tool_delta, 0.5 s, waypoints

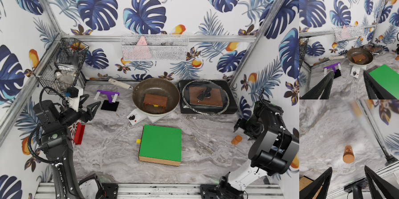R 514 792 386, -1 100 0, 76 0 -65, 74. L -242 531 420, 52 16 84, 85 1 -53, 65. Camera 902, 1 78 62, 100 -1 0

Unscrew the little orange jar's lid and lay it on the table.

R504501542500502494499 L494614480462521509501
